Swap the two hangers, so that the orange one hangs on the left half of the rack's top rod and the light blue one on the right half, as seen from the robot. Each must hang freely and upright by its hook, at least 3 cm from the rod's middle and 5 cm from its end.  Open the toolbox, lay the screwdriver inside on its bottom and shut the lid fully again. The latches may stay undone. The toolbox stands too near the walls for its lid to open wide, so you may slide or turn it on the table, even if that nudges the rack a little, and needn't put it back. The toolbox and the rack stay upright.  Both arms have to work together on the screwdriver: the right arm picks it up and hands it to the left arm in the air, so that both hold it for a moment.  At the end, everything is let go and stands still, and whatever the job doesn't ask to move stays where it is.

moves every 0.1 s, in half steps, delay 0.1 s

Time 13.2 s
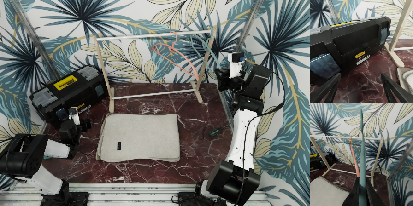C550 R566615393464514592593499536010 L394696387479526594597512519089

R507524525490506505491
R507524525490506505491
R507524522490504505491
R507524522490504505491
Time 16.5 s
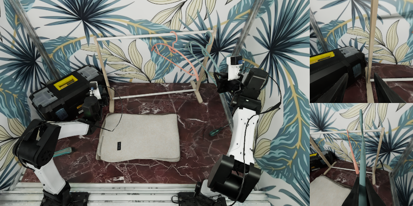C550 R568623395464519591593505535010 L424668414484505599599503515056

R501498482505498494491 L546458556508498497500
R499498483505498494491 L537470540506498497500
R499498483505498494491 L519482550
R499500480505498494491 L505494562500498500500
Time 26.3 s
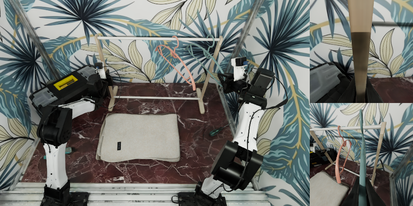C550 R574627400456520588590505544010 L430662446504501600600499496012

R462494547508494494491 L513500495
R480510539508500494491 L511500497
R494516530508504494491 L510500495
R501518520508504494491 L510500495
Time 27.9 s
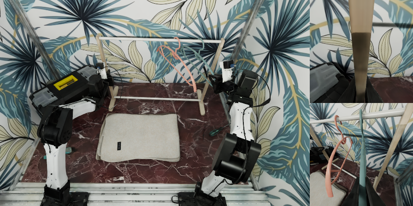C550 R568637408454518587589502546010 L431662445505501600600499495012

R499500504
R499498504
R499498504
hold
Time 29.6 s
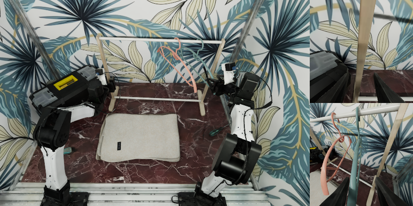C550 R573638404457518588590502544055 L433670435507509599599491494056

R489456403503490497500 L469498460513464518500
R480470424500490500500 L467508480512466519500
R454478452499490501500 L461518492506464520500
R430488479496490502500 L458520502506462520500
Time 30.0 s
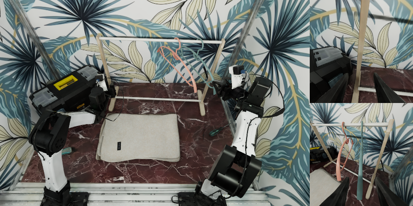C550 R573632394456516588589499545055 L432671429498507600599490503056

R410492491494492503500 L456540503501458520500
R432490491496496502500 L468546506498468520500
R439486495 L468554506494466521500
R439484501497504503500 L463552504495462520500
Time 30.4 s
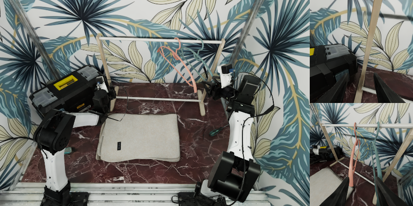C550 R560631394450517585586499551055 L429675428482506598598490519056

R431486507 L462554503495460520500
R436490525 L462564503492454520500
R452492543500506500500 L459566503494448519500
R477492536500508500500 L463542504495458517500
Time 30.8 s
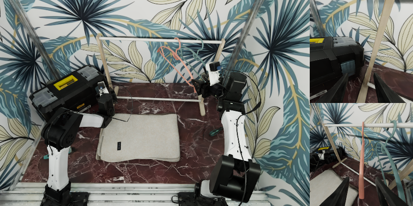C550 R547631397448518583585500553055 L426686427465509593593492536056

R486496544500508500500 L463544501494458516500
R492488541503508500500 L463542499492458517500
R485480543506506500500 L466546501489458517500
R490476529507504501500 L472544498488468519500
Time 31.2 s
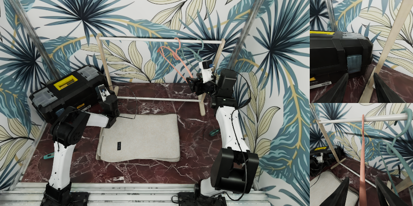C550 R544635403449520584586501552055 L423690427451509587586490550056

R494476524507504501500 L473544497485472519500
R497474519506504500500 L473540500485476519500
R494474521 L476538502482476519500
R494476519 L480540501481480521500
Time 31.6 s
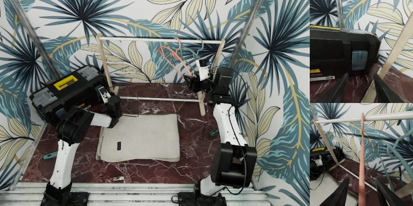C550 R542635408450520584586501551055 L421695426441509580579488560056

R495480517 L482540499480482519500
R495480514 L483542498480482519500
R494480516 L483542501480482519500
R495478514 L483540501480484519500
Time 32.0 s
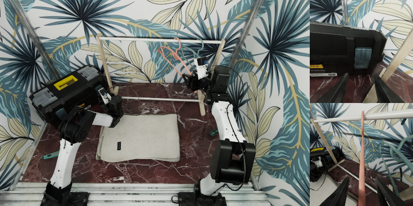C550 R540636410450520584586501551055 L420697426435510576575488565056

R498476511 L486536501478488521500
R500476506 L487530499478490521500
R502474504 L490524502481492521500
R501474501 L492522503481494521500
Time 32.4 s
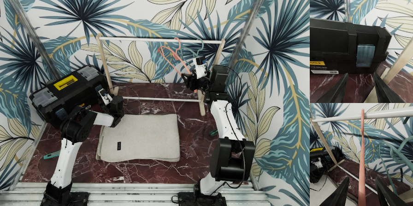C550 R540636411450520584586501551055 L419699426433511574573489568056

R500474503 L492522503481494521500
R501480501 L492522503481496521500
R500490500 L490520502481496521500
L492512500484498518500
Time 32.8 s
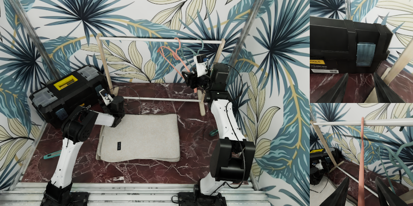C550 R540633412451518585586500550055 L419702426432511572572493569056

L493500502488498513500
L496494502492500509500
L499496501493500507500
L500500500496500504500
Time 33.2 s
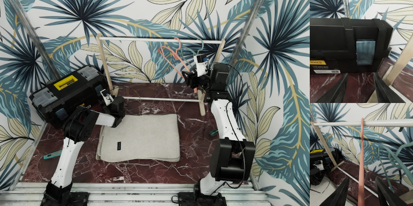C550 R540633412451518585586500550055 L419702426431510571572499570056

hold
hold
hold
hold
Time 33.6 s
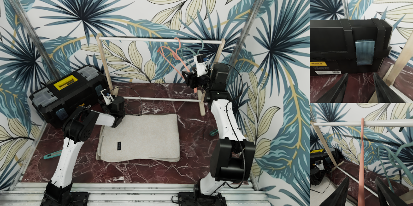C550 R540633412451518585586500550055 L419702426430510571572501570056

R500500500499506501460
R497500500499512501460
R497500500499512501462
R500500497501508501484
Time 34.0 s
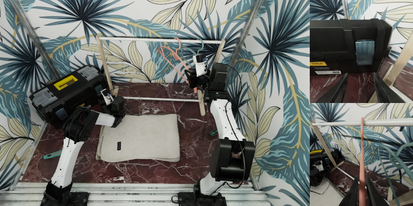C550 R539633412452518586587500549013 L419702426430510571572501570056

R507500495501506501491
R508500494501504501491
R507500493503504500491
R507500493
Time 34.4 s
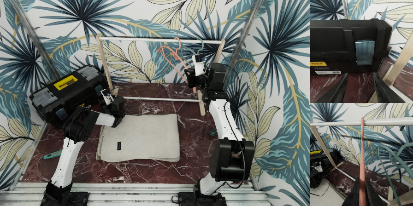C550 R539633412454518587588501547010 L419702426430510571572501570056

R505498491
R503498494
R501496496
R501492496
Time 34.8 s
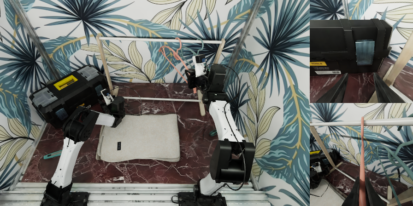C550 R539633412455518588589500546010 L419702426430510571572501570056

R490476491499500499491
R480462487
R451462488497502497491
R426464492499504499491
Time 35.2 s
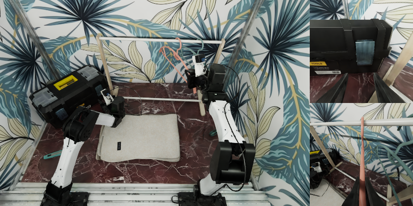C550 R537632411456520588590501544010 L419702426430510571572501570056

R421470495
R422472499503508500491
R429470503506512500491
R434472504506512500491
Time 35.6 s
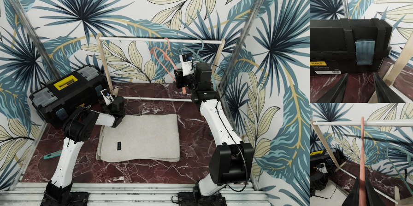C550 R523632410457522587590501544010 L419702426430510571572501570056

R428472507506512500491
R427474511506512500491
R428480516503512500491
R433490517503512500491
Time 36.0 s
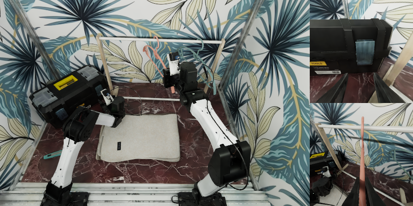C550 R509628408459521589591500542010 L419702426430510571572501570056

R443494518500510500491
R448494518500510500491
R457488517503510500491
R464488516503508500491
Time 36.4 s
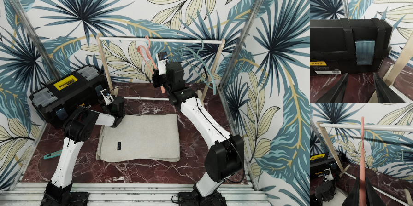C550 R500629409462522590592500539010 L419702426430510571572501570056

R472496515503506500491
R478498518
R480502519
R478502518
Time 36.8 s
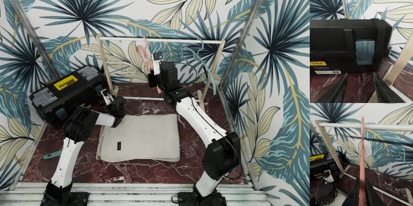C550 R497631409465523591593499536010 L419702426430510571572501570056

R474498517
R472496515506502503491
R475496515506500503491
R478496515
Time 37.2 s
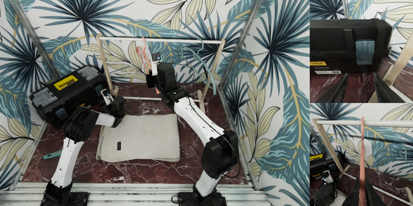C550 R495632410466523591594499535010 L419702426430510571572501570056

R482496513
R485494513
R485494513
R484494512
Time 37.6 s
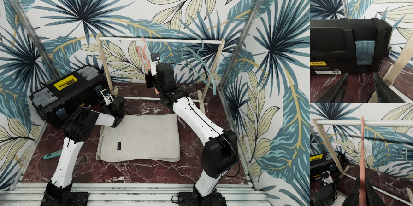C550 R495632410466523591594499535010 L419702426430510571572501570056

R486494509
R490492505
R497492503
R499492501
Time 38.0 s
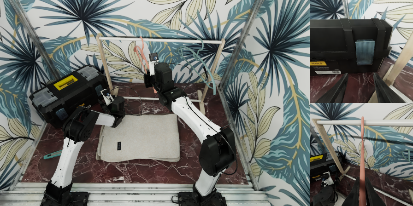C550 R493632412465522591593499536010 L419702426430510571572501570056

R500492500
R500494500
hold
hold
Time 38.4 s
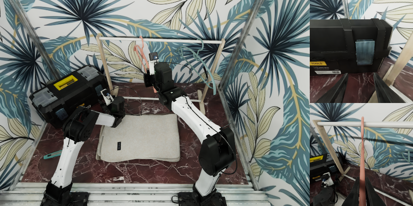C550 R493631412465521591593499535010 L419702426430510571572501570056

hold
hold
hold
R501500499500500500539
R503500497500500500539
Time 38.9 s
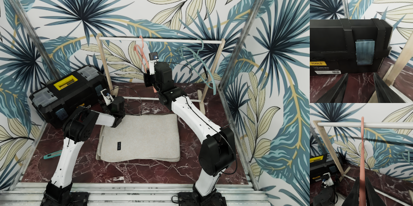C550 R493631412465521592593499535019 L419702426430510571572501570056

R505500491500500500529
R506502484
R518498457
R530494429
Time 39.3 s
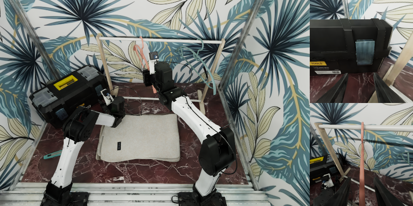C550 R493630411465519592593500536048 L419702426430510571572501570056

R534490419
R548500419492510500500
R558528428485520502500
R560558441476522500500
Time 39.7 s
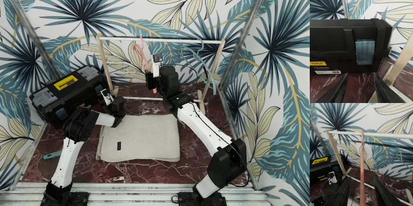C550 R498624400466516593594501534048 L419702426430510571572501570056

R566582452469528501500
R573588456468534503500
R565582462470530503500
R569580458469534504500
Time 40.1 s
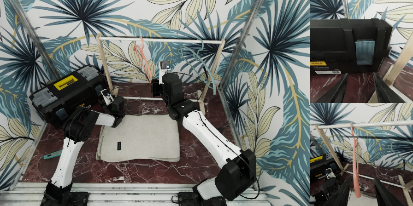C550 R506631395476523594597506523048 L419702426430510571572501570056

R573578456468536506500
R566574458470532503500
R570578456469534504500
R577584454469536504500
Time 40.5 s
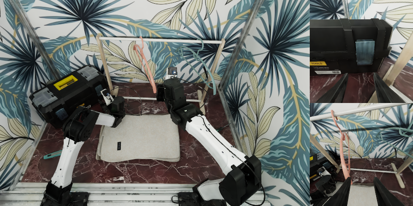C550 R514638390489533594599512507048 L419702426430510571572501570056

R572582457470532503500
R578584457469534501500
R583586457468536503500
R579582459470534503500
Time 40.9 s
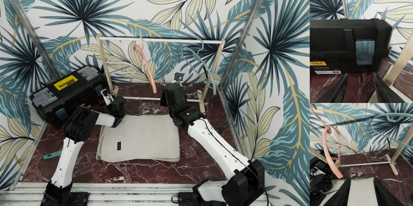C550 R521645386500542591598517493048 L419702426430510571572501570056

R583586454470536503500
R586588454470536503500
R582582456470534503500
R583586457469536501500
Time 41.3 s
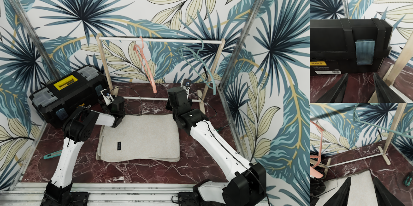C550 R531654383511551585595519476048 L419702426430510571572501570056

R583588457469536501500
R582590456469534501500
R585596456469534501500
R583596457469534501500
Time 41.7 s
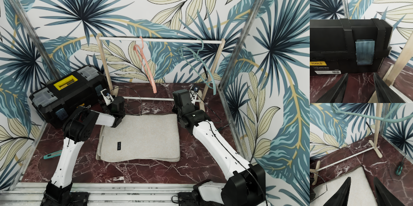C550 R541662381521559578590520461048 L419702426430510571572501570056

R579594459469532501500
R576598459468532503500
R573604462466530504500
R572608460465530506500
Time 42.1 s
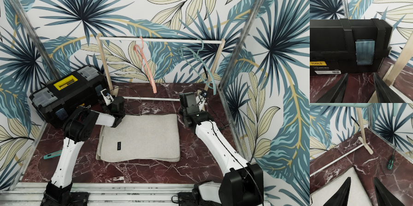C550 R552671379531566569582519445048 L419702426430510571572501570056

R571610459463528507500 L495500512
R568606459463528507500 L490500523499500499500
R566604458465528506500 L488502530500500497500
R566604458466528507500 L481504532
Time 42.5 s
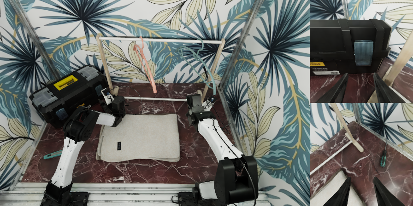C550 R561681378537573558573516434048 L419702428430510571571500570056

R566604455466528507500 L479506532
R562596456468528508500 L481508529497502497500
R542576460475520507500 L487508520
R535566462478518507500 L491506516
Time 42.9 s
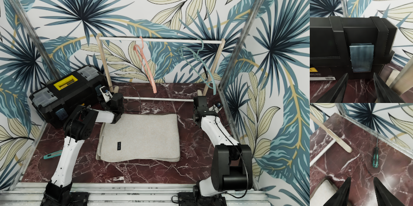C550 R572693376541580543562510422048 L415702432430511570571500571056

R530558462479516505500 L491506513
R534560460476516505500 L492504514
R529558459476514505500 L491504513
R524548462480512504500 L491502510
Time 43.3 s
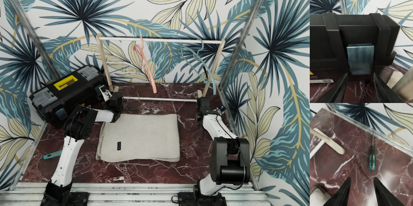C550 R576699376542583537556508418048 L415703434430512571571500570056

R520540464483510504500 L492502509
R517536464483510504500 L493502507
R517538464482510502500 L495502509
R517540464480510504500 L493502510
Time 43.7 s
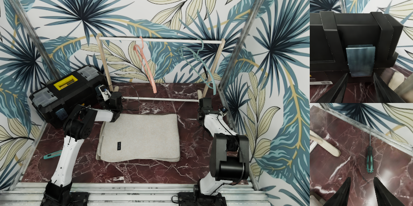C550 R579701375542584534554507416048 L414703434430512571571500570056

R517536464480508504500 L493502510
R513528466483508504500 L493502507
R509520467487506502500 L493502505
R504516469487504502500 L496502504
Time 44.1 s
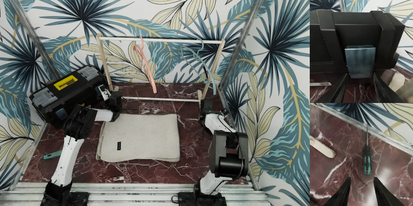C550 R580704375542585531552505415048 L413703435430512571571500570056

R503518470487504502500 L497502503
R504518469486504501500 L497502503
R504518469486504501500 L497502503
R504516469486504501500
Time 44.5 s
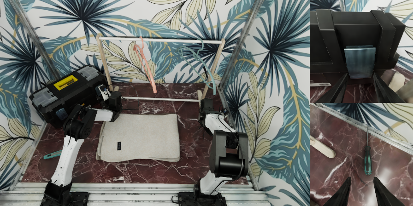C550 R580704374542585530551505414048 L413703435431512571572500570056

R503516473489502500500
R501512479492502500500
R501510484494502500500
R500508489
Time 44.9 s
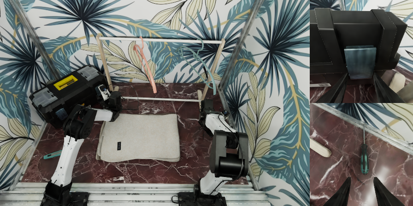C550 R581705372542587527550502414048 L413703435431512571572500570056

R501506493
hold
hold
hold
